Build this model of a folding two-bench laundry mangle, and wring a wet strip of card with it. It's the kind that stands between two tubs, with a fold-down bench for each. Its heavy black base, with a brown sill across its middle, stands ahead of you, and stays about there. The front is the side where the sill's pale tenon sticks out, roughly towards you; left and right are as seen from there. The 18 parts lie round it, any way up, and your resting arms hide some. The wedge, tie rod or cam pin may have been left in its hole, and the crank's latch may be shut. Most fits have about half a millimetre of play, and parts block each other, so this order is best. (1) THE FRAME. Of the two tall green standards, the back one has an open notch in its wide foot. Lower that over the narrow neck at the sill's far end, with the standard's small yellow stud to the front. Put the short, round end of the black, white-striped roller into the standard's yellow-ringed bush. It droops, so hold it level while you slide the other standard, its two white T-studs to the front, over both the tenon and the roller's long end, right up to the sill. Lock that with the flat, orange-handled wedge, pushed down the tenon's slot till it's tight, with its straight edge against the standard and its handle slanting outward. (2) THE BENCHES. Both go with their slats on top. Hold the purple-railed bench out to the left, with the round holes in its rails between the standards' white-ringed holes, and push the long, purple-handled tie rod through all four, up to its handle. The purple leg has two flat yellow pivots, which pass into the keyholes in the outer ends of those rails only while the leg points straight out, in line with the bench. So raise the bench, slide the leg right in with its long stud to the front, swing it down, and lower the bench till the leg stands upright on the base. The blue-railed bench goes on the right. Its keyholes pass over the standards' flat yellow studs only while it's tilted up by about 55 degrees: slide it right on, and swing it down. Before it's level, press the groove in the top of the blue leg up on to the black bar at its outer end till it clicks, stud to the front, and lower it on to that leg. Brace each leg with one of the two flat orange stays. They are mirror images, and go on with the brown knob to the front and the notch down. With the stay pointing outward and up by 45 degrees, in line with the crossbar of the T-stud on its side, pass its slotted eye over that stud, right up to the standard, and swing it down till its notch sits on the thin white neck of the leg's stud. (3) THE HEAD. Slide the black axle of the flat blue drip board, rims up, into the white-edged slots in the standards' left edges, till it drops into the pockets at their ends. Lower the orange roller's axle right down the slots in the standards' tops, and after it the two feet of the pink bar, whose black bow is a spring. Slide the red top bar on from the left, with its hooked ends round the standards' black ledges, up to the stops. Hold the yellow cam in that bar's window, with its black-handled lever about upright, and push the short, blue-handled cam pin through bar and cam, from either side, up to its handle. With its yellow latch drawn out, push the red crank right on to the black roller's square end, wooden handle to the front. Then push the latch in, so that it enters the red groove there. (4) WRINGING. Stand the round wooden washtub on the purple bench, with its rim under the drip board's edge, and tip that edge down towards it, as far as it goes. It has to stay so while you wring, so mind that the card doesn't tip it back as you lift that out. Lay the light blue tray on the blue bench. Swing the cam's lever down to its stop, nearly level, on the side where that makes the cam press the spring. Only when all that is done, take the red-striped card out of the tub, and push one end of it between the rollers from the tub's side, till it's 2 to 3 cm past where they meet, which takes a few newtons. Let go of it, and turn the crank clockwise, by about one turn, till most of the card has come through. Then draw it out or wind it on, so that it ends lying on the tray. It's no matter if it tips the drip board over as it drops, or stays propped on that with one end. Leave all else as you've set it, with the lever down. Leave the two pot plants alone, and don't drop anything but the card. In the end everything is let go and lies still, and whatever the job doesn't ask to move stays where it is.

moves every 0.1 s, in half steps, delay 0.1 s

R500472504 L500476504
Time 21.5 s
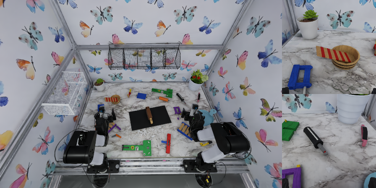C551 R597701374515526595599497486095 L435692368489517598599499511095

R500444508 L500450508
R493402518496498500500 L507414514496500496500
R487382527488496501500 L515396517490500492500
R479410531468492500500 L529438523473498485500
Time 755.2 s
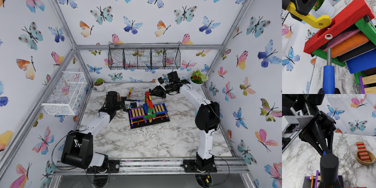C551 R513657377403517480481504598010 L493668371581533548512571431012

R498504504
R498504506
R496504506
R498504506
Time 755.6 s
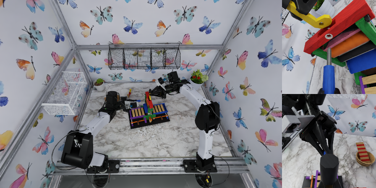C551 R514657377403517480480503598010 L493668371581533548512571431012

R498504506
R498504504
R498504504
R498504504
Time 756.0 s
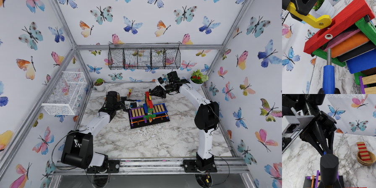C551 R513657377404517480480504598010 L493668371581533548512571431012

R498504504
R498504502
hold
hold
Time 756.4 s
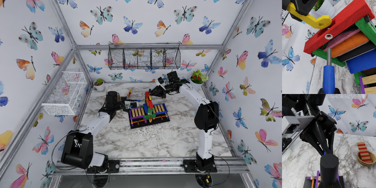C551 R513657377404516479480505598010 L493668371581533548512571431012

R498504502
R498504502504500502492
R496504502
R498504502
R498504502
R498504500
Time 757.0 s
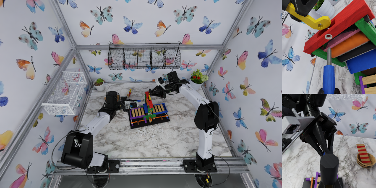C551 R513656377403515479479503598010 L493668371581533548512571431012

R498504500
R500504500
R500504500
R500506500
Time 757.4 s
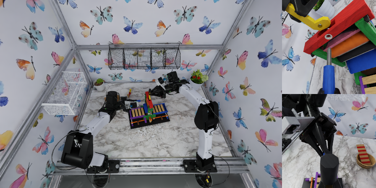C551 R513656378403514479479503598010 L493668371581533548512571431012

R498506500502502496492
R498506500504500494492
R498506500504500494492
R498506500502500494492
R498506502
R500506502
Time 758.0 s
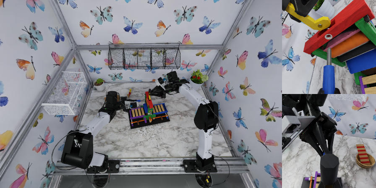C551 R513656377404515479479501598010 L493668371581533548512571431012

R500506502
R500506502
R500506502
R498506504
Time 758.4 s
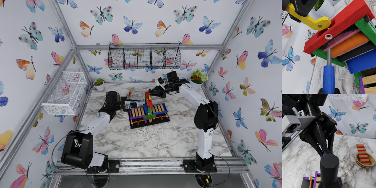C551 R513656377404516478478501598010 L493668371581533548512571431012

R498506502
R500508502
R500508502
R500508502498502494492
R500508502498502494492
R500508502
R498508502
R498508502
R500508502
R500508502
R498502500
R494498498
R494498500
R496498498
R496500498
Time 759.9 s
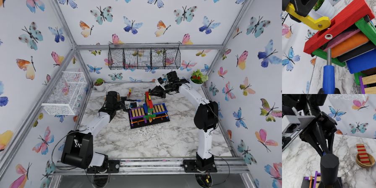C551 R513656377404516479479501598010 L493668371581533548512571431012

R496498498
R496498498
R496500498
R496500498
R496498498
R496496498498502498492
R496494498
R496494498
R496494496
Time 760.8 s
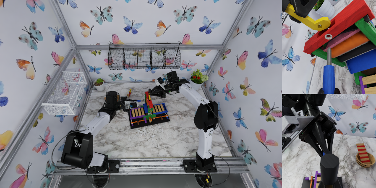C551 R513657378404516479479503598010 L493668371581533548512571431012

R496494496
R496494496
R500488494
R504472494502498508492
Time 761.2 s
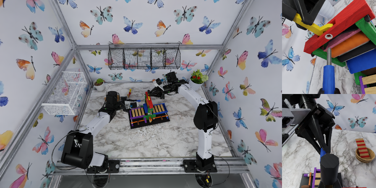C551 R512660378404521481481503598010 L493668371581533548512571431012

R504470492502496510492
R502472492502496510492
R502470490502496508492
R502472490502496508492
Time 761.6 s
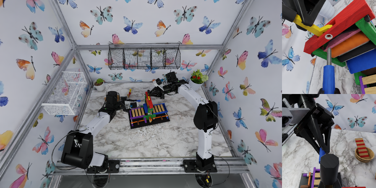C551 R512660378404520481481503598010 L493668371581533548512571431012

R502476490502496506492
R502478490502498506492
R500482492
R500486494
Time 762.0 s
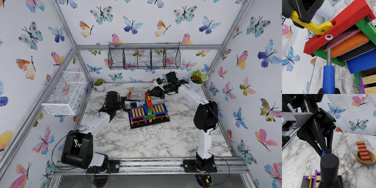C551 R511658378404518480480503598010 L493668371581533548512571431012

R500494500
R500504502
R500510504
R500510504
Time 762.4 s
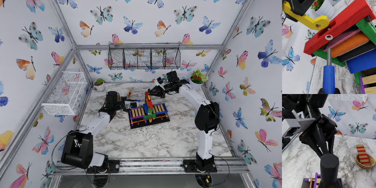C551 R512655377403516480479501598010 L493668371581533548512571431012

R500510502
R500510502
R500510502
R500506504
R500506502
R500506502
R500504502
R498510502502496494492
R498516502506494492492
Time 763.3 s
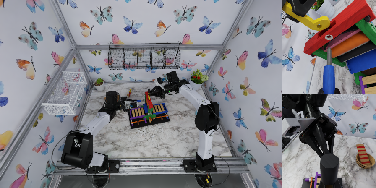C551 R512656376404516479479501598010 L493668371581533548512571431012

R498516504506494492492
R500520500502498492492
R502518500498500494492
R502514502
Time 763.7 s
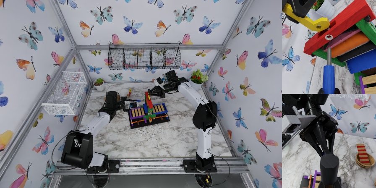C551 R512656377404519478477499597010 L493668371581533548512571431012

R500512502
R500512502
R500510504
R500508504
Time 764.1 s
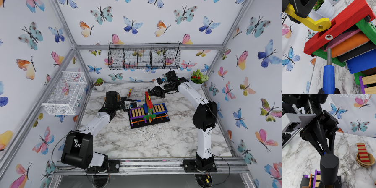C551 R512656377404519478477499597010 L493668371581533548512571431012

R500508504
R500508504
R500508504
R500508504
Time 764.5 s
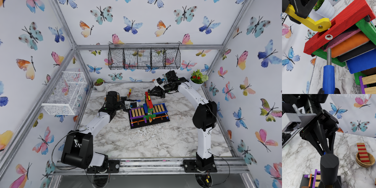C551 R512657377405520478477499597010 L493668371581533548512571431012

R500498500
R500490498
R500490498
R500490498
R500490498
R500490498
R500490498
R500490498
R500490498
R500492498
R500492498
R500494498
R500494498
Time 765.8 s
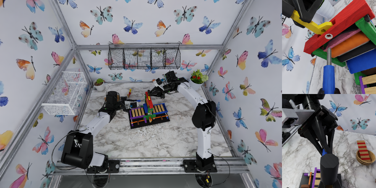C551 R512658378405521478477500597010 L493668371581533548512571431012

R502500496
R502506496
R500506496
R500512494500498504492
R502512492498498506492
R502512492
R502508494
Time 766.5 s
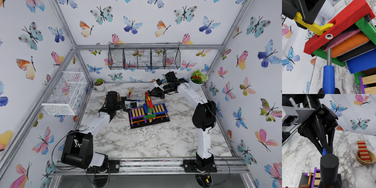C551 R512660377405520478477500597010 L493668371581533548512571431012

R500502494
R500500494
R500500492
R500500494
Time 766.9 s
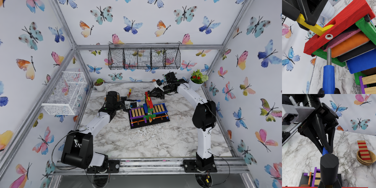C551 R512660377404519478477500597010 L493668371581533548512571431012

R500498494
R500496496
R500496496
R500496498
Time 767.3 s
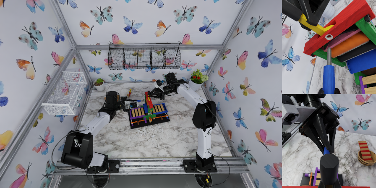C551 R512661377404518477477500597010 L493668371581533548512571431012

hold
hold
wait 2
R500502500502504498492
R502504502502506496492
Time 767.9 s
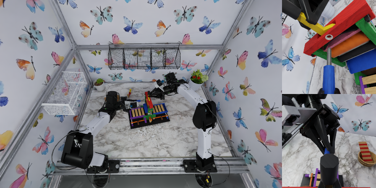C551 R512660376404518477477500597010 L493668371581533548512571431012

R502502502502506496492
R500502508504504496492
R500508508502504496492
R500512508502504494492
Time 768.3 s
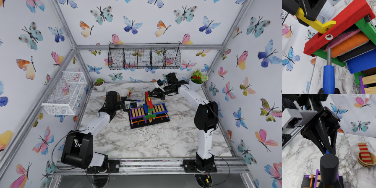C551 R512659376404517478477500597010 L493668371581533548512571431012

R500512508502504494492
R500512506502504496492
R500510506
R500506504
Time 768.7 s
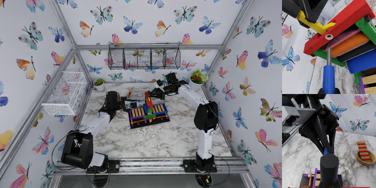C551 R512660376404519479479500598010 L493668371581533548512571431012

hold
hold
hold
L506500500
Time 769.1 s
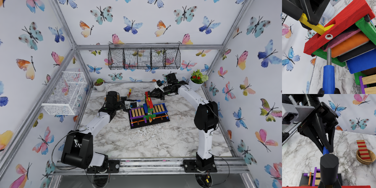C551 R512661377404519480479500598010 L493668371581533548512571431012

L512500503
R502498502 L516500503
L518500507
L518498511502496498490
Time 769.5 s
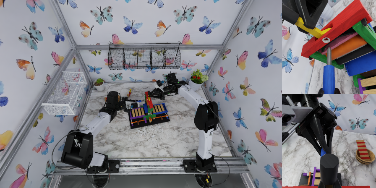C551 R512661377404519480479499598010 L495669370582533547511571430012

L518494511502494498490
L512492511502494498490
L504492510
L500494510
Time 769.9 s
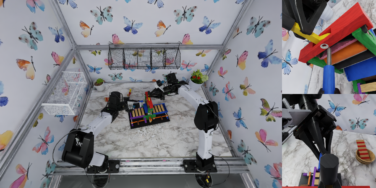C551 R512661377404519480479499598010 L497669370582533547512570430012

L500494510
L500494508
L500494508
L500494506
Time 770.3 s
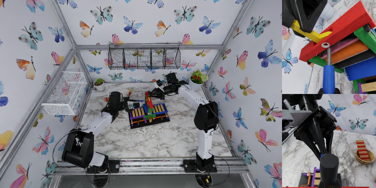C551 R512660377404519480479499598010 L497669371581533548513570430012

L500494506
L500494504
L500496502
hold
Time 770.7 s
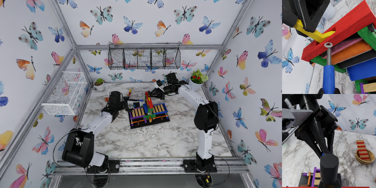C551 R512660377404519480479499598010 L497668372581533549513571431012

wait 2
R500504500 L504500500
R500506500 L508500502
R498506500 L514500503
R498506500 L516500505
R500506500 L512500503
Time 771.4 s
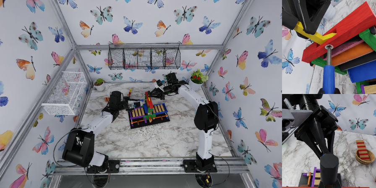C551 R512660377404519480479499598010 L498668372581533549513571431012

R500506500 L508502500
R498506500
R498506500
R498506500
